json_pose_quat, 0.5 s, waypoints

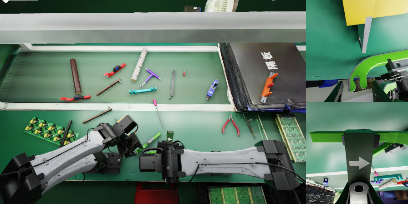R 69 -56 119, 43 -6 -90, 16 99 1, 26. L 45 90 49, -29 -46 -84, 63 -75 19, 46. Camera 3 5 773, 38 2 -92, 1 -100 -2
{"right": {"position": [0.069, -0.056, 0.119], "rotation": [0.222, 0.079, 0.972, -0.014], "gripper": 0.026}, "left": {"position": [0.045, 0.090, 0.049], "rotation": [0.178, 0.910, 0.305, -0.218], "gripper": 0.046}}

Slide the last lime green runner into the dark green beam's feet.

{"right": {"gripper": 0.000}, "left": {"position": [0.046, 0.090, 0.042], "rotation": [0.171, 0.911, 0.311, -0.212]}}
